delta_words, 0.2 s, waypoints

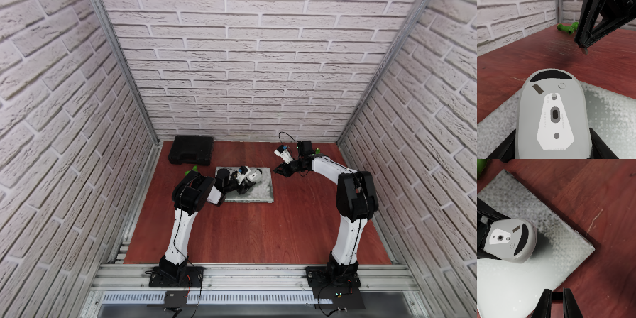R 211 794 591, -64 70 31, 65 28 71, 14. L 75 839 565, 83 24 50, 51 2 -86, 59. Camera 879, 1 77 64, 100 -2 0

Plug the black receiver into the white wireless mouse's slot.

R left 50 up 41 away 3 tipaway 19 ccw 15 tipleft 1 close 14 L left 2 down 12 away 1 tipnear 2 ccw 2 tipleft 2 close 40
